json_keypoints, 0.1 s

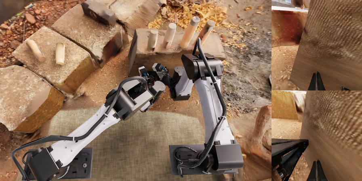R 446 -98 56, 55 80 -22, 83 -55 6, 0. L 446 -46 66, 94 31 -15, 32 -94 9, 0. Camera 53 -4 784, 37 -2 -93, -3 -100 1
{"right": {"points": [380.0, -194.6, 83.4, 437.6, -92.5, 55.9, 454.3, -103.5, 57.0]}, "left": {"points": [332.7, -83.2, 82.9, 448.8, -55.5, 66.4, 442.3, -36.7, 64.6]}}

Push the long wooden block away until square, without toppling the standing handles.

{"right": {"points": [370.2, -196.8, 65.8, 429.9, -97.5, 32.9, 446.1, -109.3, 32.8]}, "left": {"points": [322.2, -67.4, 53.1, 437.2, -39.4, 31.0, 430.9, -20.4, 31.1]}}
